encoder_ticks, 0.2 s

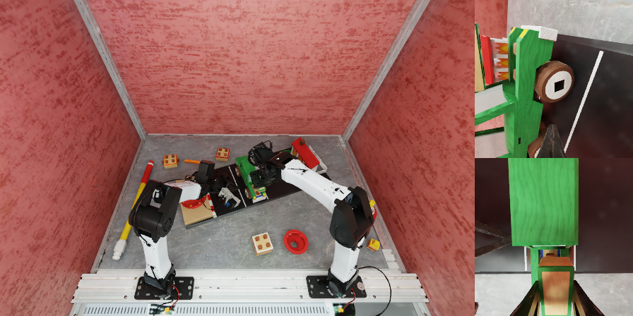R joints 38 109 95 -54 6 17, 364 -46 133, 35 13 -93, 34 -94 -1, 31. L joints -19 109 57 7 42 113, 379 49 60, 26 -81 -53, -36 43 -83, 0. Camera -119 58 886, 63 -1 -78, -1 -100 1
2477,3289,3125,1430,2117,2241,31,1831,3293,2694,2126,2531,3332,0

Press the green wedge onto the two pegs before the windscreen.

2477,3290,3123,1431,2122,2245,0,1831,3293,2694,2126,2531,3332,0
